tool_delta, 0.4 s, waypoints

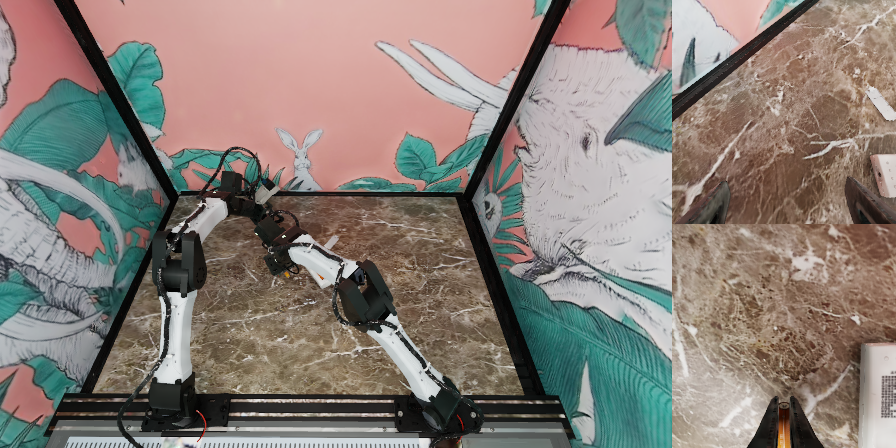R -171 846 523, -22 92 31, 82 1 57, 9. L -208 799 704, 67 64 39, 59 -13 -80, 83. Camera 880, 0 77 63, 100 0 0

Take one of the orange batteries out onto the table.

R500501501500500500495 L486498504498497498501
